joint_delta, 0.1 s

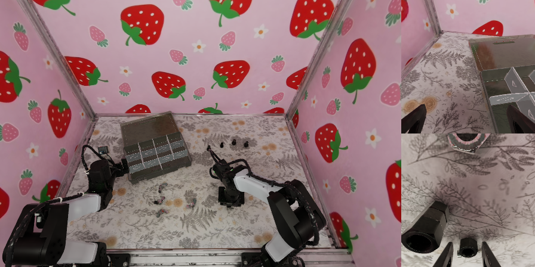R joints 31 94 51 -48 0 37, 217 -177 20, -1 0 -100, -11 -99 1, 36. L joints -1 83 24 35 -13 -4, 383 332 105, 90 20 -39, 21 -98 -2, 95. Camera -106 -53 892, 63 -1 -78, -1 -100 0

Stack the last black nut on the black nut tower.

R500502495507502499501
